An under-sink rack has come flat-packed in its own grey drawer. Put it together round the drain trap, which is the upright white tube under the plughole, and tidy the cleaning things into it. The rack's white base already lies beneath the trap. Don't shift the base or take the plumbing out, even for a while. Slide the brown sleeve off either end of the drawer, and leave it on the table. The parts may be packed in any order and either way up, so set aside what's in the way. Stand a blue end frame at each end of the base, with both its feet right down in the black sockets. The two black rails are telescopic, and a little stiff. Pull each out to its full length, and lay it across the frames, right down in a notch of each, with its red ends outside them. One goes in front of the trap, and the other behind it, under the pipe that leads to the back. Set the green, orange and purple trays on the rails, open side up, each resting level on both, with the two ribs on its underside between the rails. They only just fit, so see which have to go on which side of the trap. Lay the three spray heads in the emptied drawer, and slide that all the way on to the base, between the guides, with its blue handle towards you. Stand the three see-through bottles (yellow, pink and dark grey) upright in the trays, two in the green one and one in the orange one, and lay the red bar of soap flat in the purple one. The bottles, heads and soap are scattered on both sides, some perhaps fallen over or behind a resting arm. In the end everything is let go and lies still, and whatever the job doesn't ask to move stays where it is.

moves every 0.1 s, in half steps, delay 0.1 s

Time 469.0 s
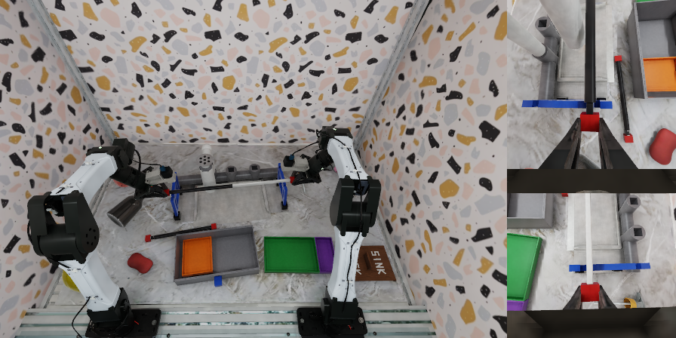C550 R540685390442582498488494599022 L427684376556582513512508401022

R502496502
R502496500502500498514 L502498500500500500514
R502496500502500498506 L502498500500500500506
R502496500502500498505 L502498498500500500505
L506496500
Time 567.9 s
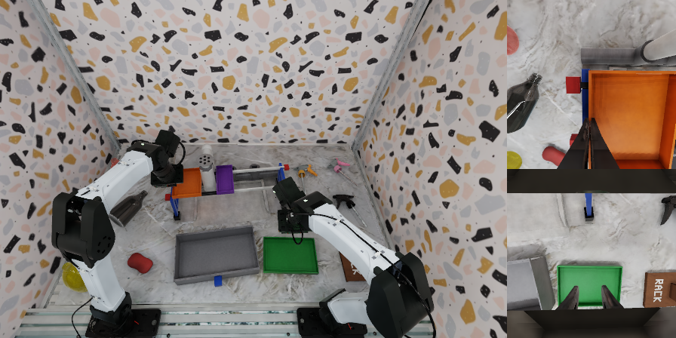C550 R536689347502594533600497502034 L431683386495595532599501512003

R544504460506498506500 L498504496498500502516
R559512447504500504500 L498504496498500502513
R542502462504498504500
R540504464504498504500
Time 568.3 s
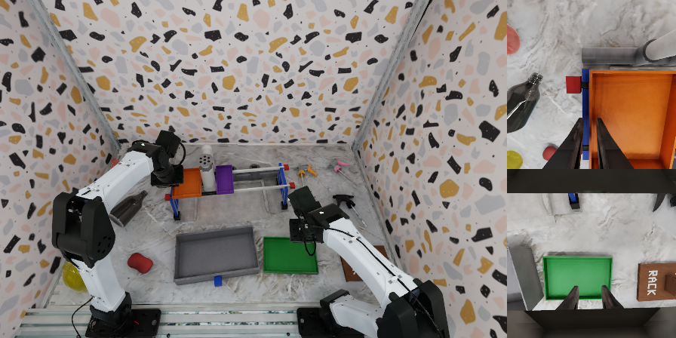C550 R544691340502594533600498500034 L431684386494595532599502512018

R542510462502496504500
R551516451
R540510460502496504500
R524516471504494504500
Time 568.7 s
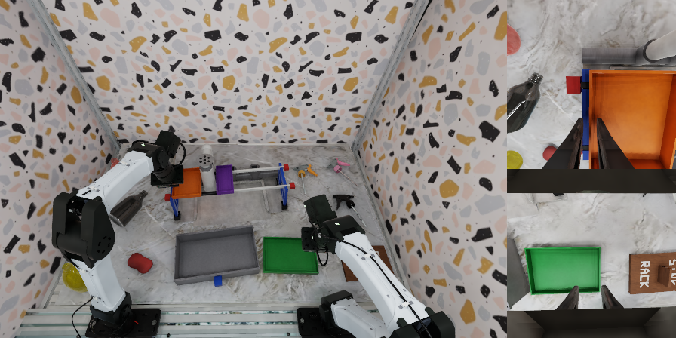C550 R552692333502595532600499498034 L431684386494595532599502512018

R515522479504494504500
R513526483504494504500
R510520491508496504500
R506514498510496503500
